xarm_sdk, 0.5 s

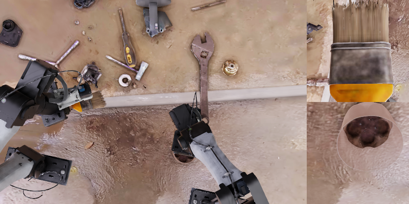R 158 -153 233, -10 2 -100, 1 -100 -2, 38. L 188 200 440, 17 -30 -94, -86 -51 1, 19. Camera 74 -63 1467, 17 4 -99, 21 -98 0
right.set_servo_cartesian([158.3, -153.1, 233.4, -178.7, 5.5, 0.6])
right.set_gripper_position(346)
left.set_servo_cartesian([187.9, 199.7, 440.3, 179.6, -20.2, -58.9])
left.set_gripper_position(173)

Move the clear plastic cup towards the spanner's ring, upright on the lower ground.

right.set_servo_cartesian([175.2, -188.0, 249.4, -174.2, 10.6, -6.4])
right.set_gripper_position(348)
left.set_servo_cartesian([179.6, 147.4, 421.7, 180.5, -11.1, -61.7])
left.set_gripper_position(0)
